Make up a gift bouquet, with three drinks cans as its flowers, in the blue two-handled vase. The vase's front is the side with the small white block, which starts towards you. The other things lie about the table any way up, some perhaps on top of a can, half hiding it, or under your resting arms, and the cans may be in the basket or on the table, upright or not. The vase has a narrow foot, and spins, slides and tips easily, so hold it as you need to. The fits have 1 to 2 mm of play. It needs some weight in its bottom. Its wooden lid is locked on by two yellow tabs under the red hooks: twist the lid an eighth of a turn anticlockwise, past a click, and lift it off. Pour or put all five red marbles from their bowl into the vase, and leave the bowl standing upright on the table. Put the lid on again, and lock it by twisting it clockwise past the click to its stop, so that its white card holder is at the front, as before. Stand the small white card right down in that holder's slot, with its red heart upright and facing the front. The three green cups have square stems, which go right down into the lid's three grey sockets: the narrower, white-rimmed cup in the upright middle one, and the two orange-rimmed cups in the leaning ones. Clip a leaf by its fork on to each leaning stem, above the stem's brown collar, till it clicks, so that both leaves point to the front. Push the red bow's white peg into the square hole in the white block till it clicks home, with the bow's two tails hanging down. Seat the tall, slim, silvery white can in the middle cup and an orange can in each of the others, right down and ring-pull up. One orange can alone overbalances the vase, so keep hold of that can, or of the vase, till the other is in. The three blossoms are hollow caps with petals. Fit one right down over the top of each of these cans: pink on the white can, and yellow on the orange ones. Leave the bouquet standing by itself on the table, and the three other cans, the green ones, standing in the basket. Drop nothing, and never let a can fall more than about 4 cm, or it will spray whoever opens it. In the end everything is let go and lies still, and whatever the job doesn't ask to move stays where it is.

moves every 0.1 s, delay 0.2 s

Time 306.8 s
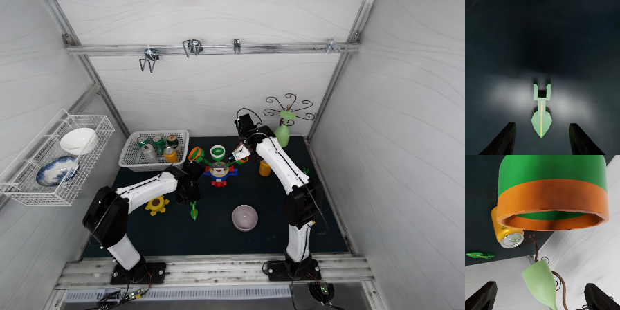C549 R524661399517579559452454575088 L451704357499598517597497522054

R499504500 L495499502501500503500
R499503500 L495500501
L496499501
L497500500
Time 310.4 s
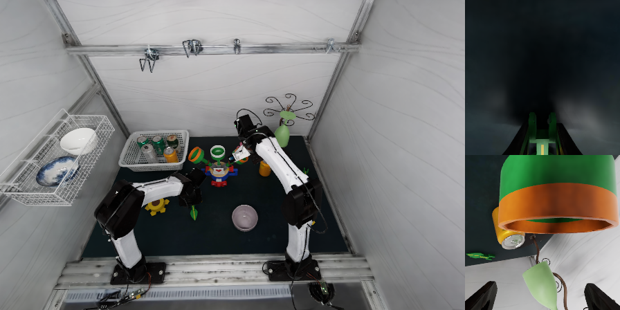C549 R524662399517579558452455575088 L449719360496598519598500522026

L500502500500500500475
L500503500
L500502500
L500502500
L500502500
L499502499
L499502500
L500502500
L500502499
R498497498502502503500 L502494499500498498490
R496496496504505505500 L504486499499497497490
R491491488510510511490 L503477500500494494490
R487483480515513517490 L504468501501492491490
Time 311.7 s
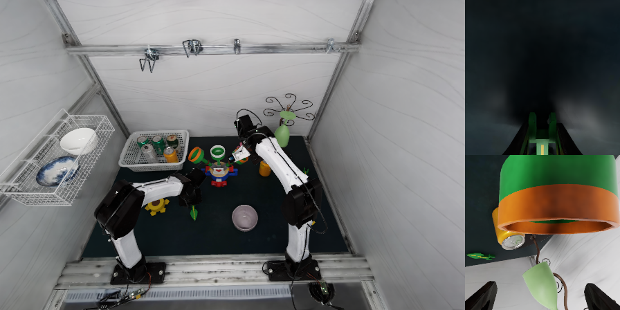C549 R524664399517580558453455576088 L449719360496598519597499523025

R479472470524518525479 L503456502504487485490
R474464468532522532484 L501447504506482480490
R467464468537526539478 L499437509510480475490
R464467471539527544486 L498435511512481473490
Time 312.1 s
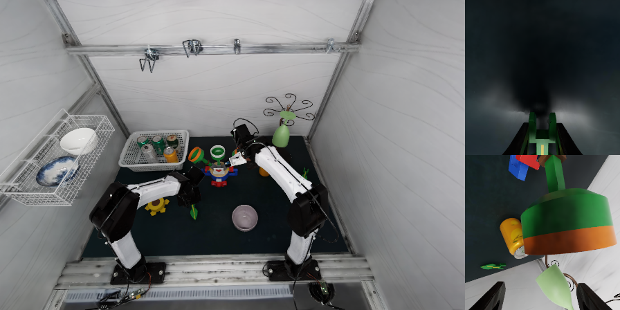C549 R519664389513574566470440574063 L449711360503598522594490532025

R462470476538527550481 L497430508513487472490
R462470478537527555487 L498424506513492473490
R462469480535525560490 L498417507514501475490
R462467479533523564500 L498413508514508479490
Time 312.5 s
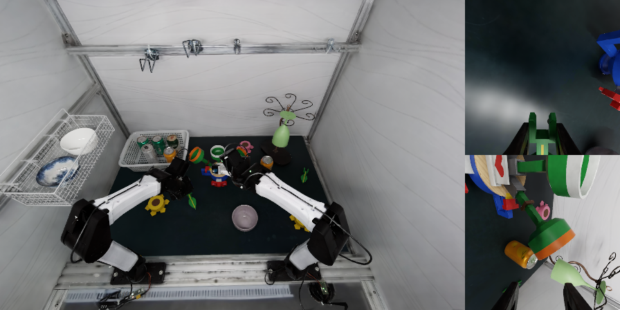C549 R505663376504555584510416554038 L447691363521591537582463544025

R463468478529519568500 L498416511514513483490
R464467477526517571500 L499422510513515487490
R465468476521513573500 L499440506510513491490
R466470475517510574500 L500453503508510493490
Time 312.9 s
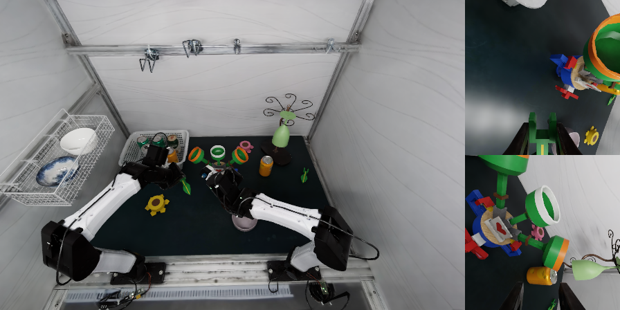C549 R491662367494533594559425530035 L443669369536580548576445535025

R465476475512507574500 L502471499505507495490
R465484475507503573500 L503482498503506496490
R464488474503500573500 L504486498502505496490
R465488473501497573500 L503485499503504497490
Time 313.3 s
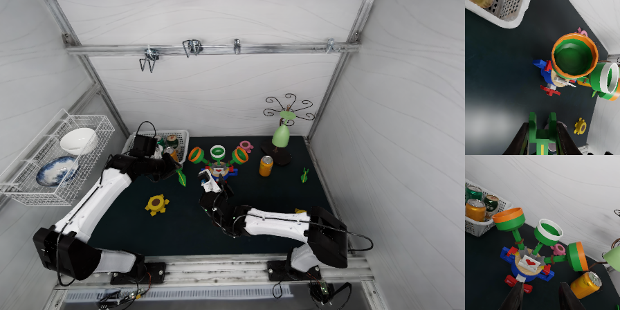C549 R478658358483515597594473520035 L442661370542576550575440528025

R465488472498493572500 L503485500503503497490
R465490472496490570500 L503484501504503497490
R468491475495489563500 L503485501504502497490
R468493478494487557500 L502490501503501498490
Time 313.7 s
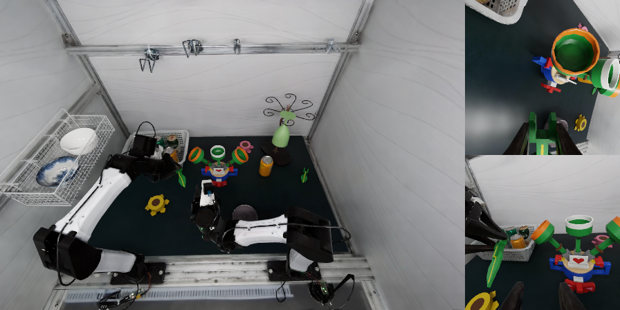C549 R466659348471503596591533526035 L443660370544576549575440527025

R472494487495488545500 L501494500
R475494494496489535500 L500495500
R481491502498493524500 L500495500
R484488507500495516500 L500496500
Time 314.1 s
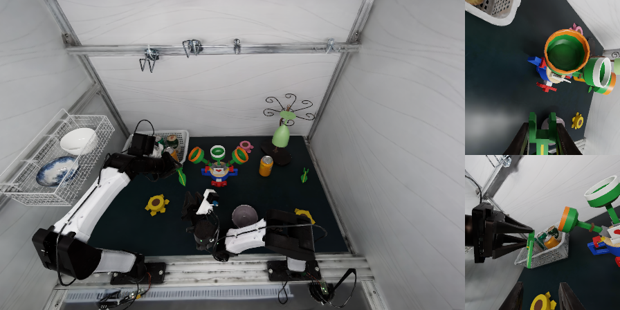C549 R458661344463495593566569530035 L443658370545575549574438525025

R488485508501497511500 L500496500
R491487508501498507500 L500497500
R492490505501498505500
R492492502501498504500
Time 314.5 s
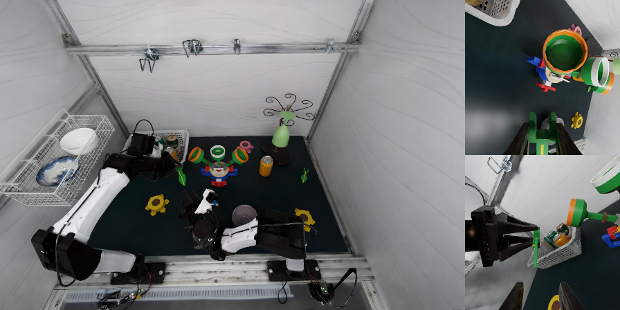C549 R456660345462492592557576530035 L443657370545574550574438525025

R493493502500498503500
R494493501500498503500
R494493501501498503500
R494493501
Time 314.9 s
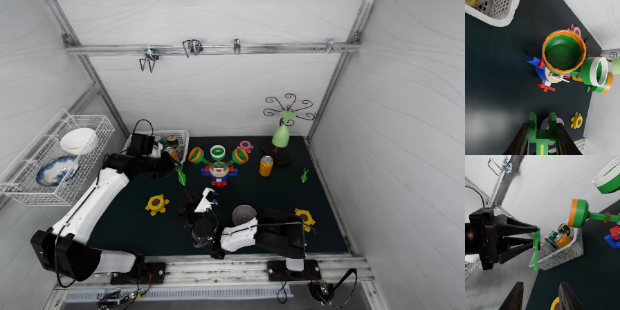C549 R455660346461492592556577530035 L443657370546574550574438524025

R495494501
R497497501
hold
hold
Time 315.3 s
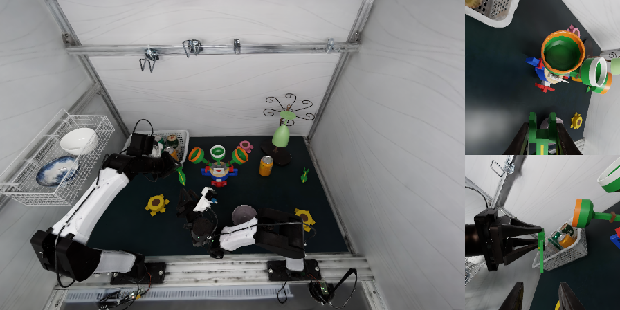C549 R454658346460491591554578532035 L443657370546573550574437524025

hold
hold
hold
hold
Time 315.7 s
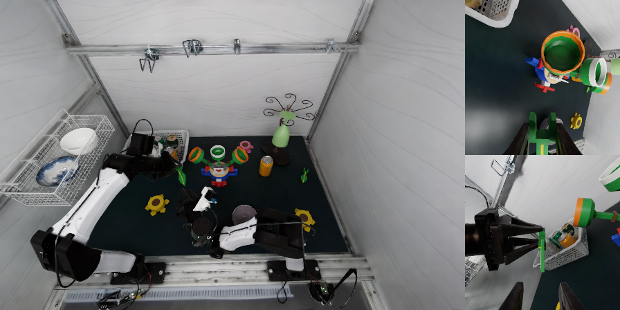C549 R454658346460490591554578532035 L443657370546573550574437524025

hold
R499500503
R498499506
R494499513
R490499518500498498500
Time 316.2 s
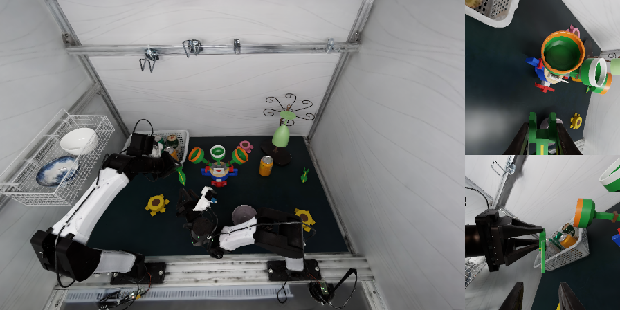C549 R454658347460490591553578532035 L443657370546573550574437524025

R488501521500498498500
R488503519499497497500
R489504515499497498500
R491505509499497498500
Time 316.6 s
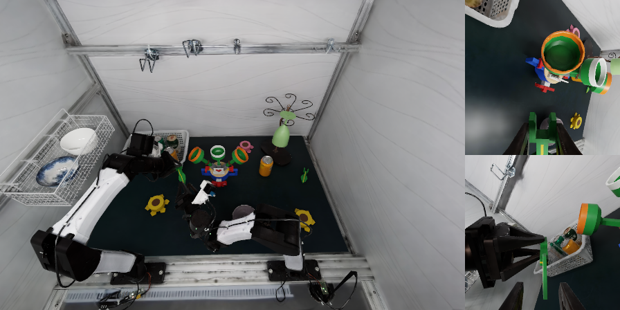C549 R452656354461488591553578533035 L443657370546573550574437524025

R492504507
R494504507
R495502508498500499500
R496503508
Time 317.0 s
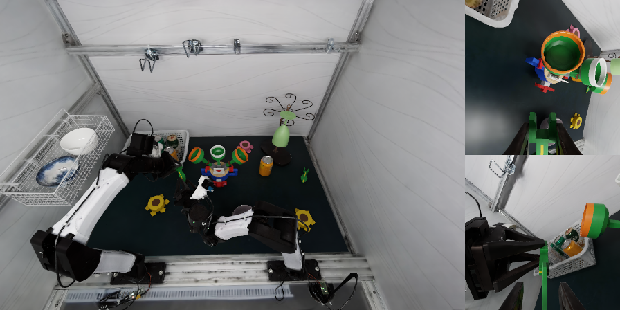C549 R450656357459488591553578534035 L443657370546573550574437525025

R496503506
R496505506
R496505506
R496505504
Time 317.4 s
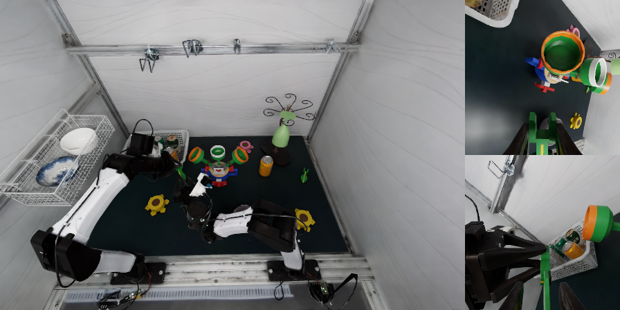C549 R449655359460489591553578533035 L443657370546573550574437524025

R497505502
R498505500
R498505500
R498505500
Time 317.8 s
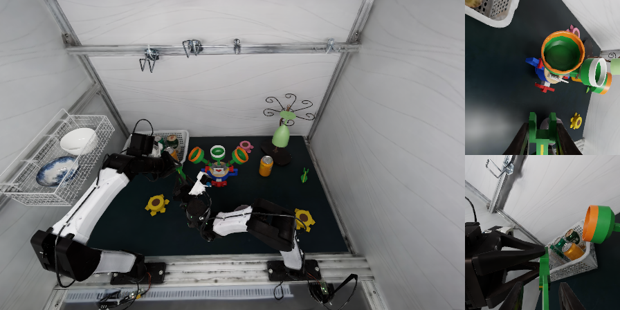C549 R448655360460489591554578533035 L443657370546573550574437524025

R498504500
R499504500499500500465
R499502500500500500465
R499501500500500500487
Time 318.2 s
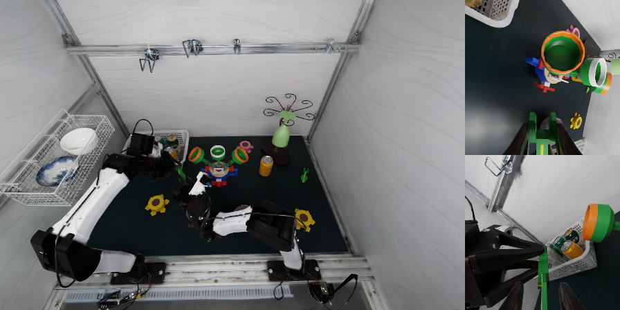C549 R448656361460490591554578532013 L443657370546573550574437525025

R500500499
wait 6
L500500500500500500520
L500500500500500500520
L500500500500500500517
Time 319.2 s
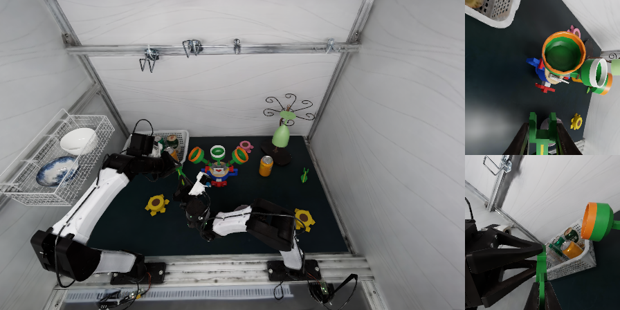C549 R448656361460490591554578532004 L443657370545574551574438525027

hold
hold
hold
R505503501498501501497 L498496497
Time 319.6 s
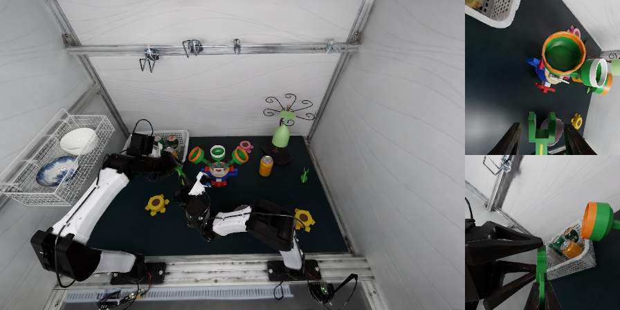C549 R448656361460490591554578532004 L443657370545574551574438525044

R510506501497502502497 L497493493
R520514501494505503497 L494488489500501500500
R529520502492508503497 L491484485
R538525504492513502497 L489479482
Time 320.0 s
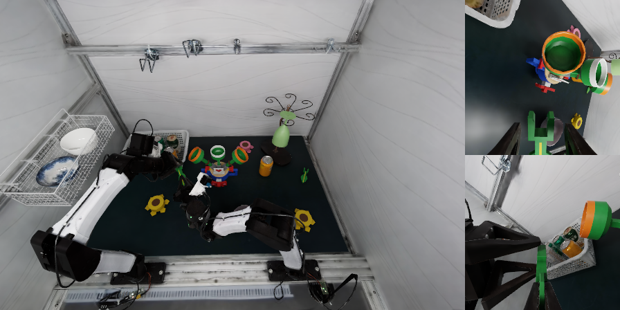C549 R449659360460492591554578531004 L443657369545574550574438525044

R544526505492517501497 L488475481500503500500
R543526510494521500497 L492479489500507501523
R540526514496524498497 L497485496500512501523
R530524521498524497497 L505496511500520502534
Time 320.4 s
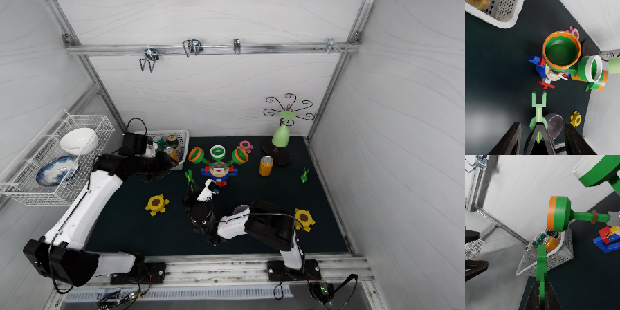C549 R458671361470500596559579518004 L439650366545573551574438523055

R522529527498523496497 L511505523500526503522
R512519531499520498497 L516514537502533502511
R506506533501516501497 L518517544504537501500
R504497528501512502497 L518519545505536499500
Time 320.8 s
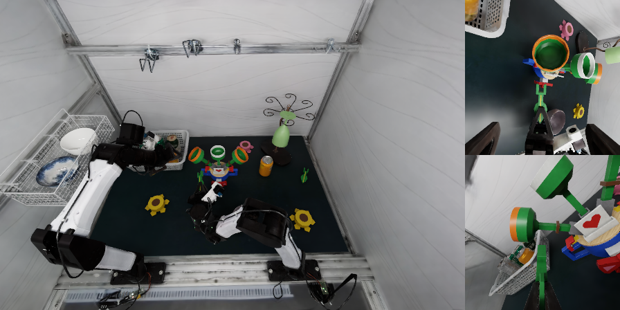C549 R464680369490503599565576504004 L441650374552574543579440508088

R504497524501509501497 L518519542506533498500
R505499516500506499497 L517519529504525497500
R504501512500504498497 L515518520503518497500
R503502507499503498497 L513513509501512497500
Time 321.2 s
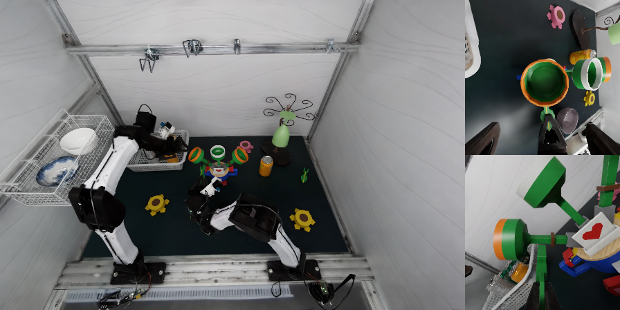C549 R465679377499501600561579500004 L445659392562573528578441481088

R502501504499502498497 L513509504500508497500
R501500502 L513505502500506497500
R501500502 L511503502500504497500
R501500502 L510502501500503497500
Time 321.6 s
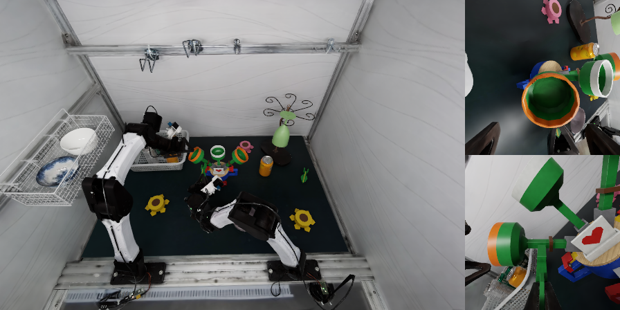C549 R465680378500501600562579499004 L447663394564573525577441475088

R501500502 L508502501499503497500
R501500502 L506503500499503497500
R501500502 L506504499498502497500
R502500501 L506504499498502497500
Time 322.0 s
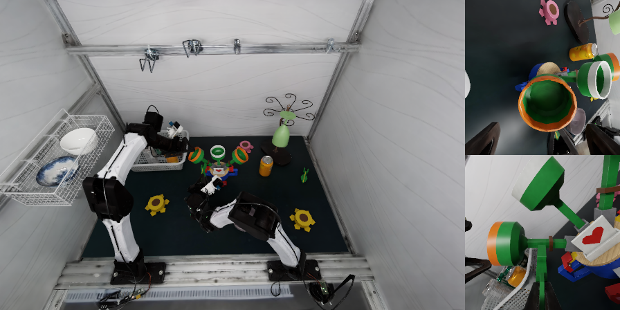C549 R465680379500501600563578499004 L448663395565572525576441473088

L505504499498502498500
L504505499498502498500
L502503499
hold
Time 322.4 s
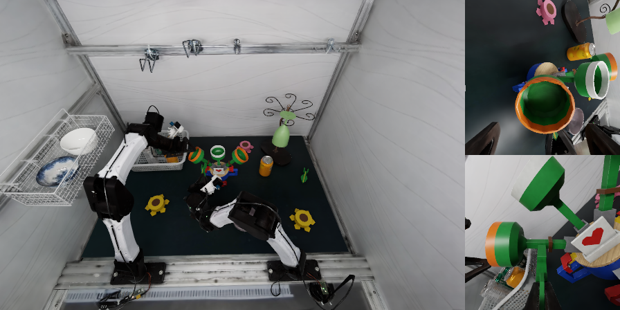C549 R465680379501502600563577498004 L449664395567571523574439473088

hold
hold
hold
hold
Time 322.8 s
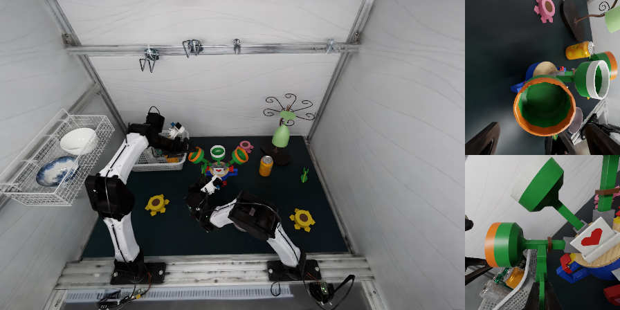C549 R465680379501502600563577498004 L450664395568570523574438472088

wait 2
L501501499
L502502499
L504504499
L507506500
L507504501
L506502503
L503500504
L501500503
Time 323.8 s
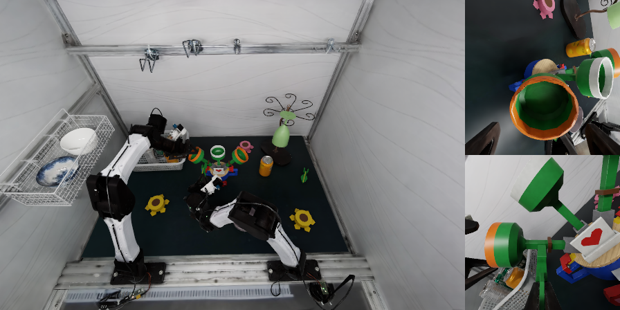C549 R465680379501502600563577498004 L452666394568570521573438472088

L500500503
L500500502
L501500502
L501500502
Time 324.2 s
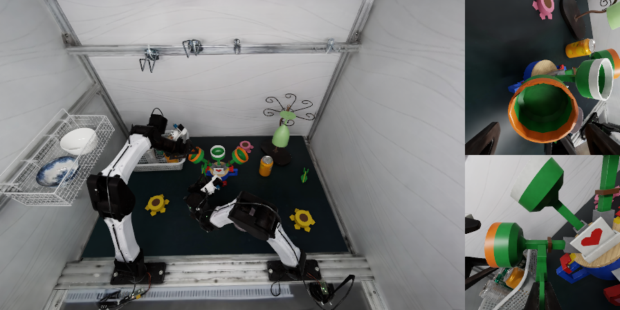C549 R465680379501502600563577498004 L452666395568570521573438472088

L501500502
L502500503
L504502504502498500500
L505505505
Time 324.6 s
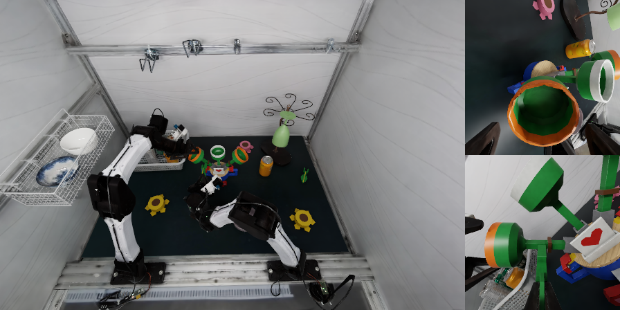C549 R465680379501502600563577498004 L452667395568570521573437473088

L507507506
L507504507
L506504507
L505507505
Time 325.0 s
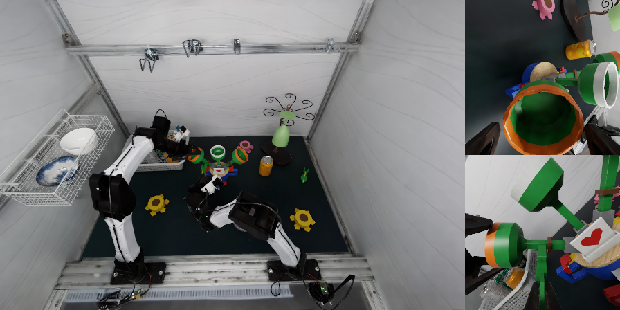C549 R465680379501502600563578498004 L455668396569569522573437473088

L504509504
L504510504
L503508503500499501500
L502506504
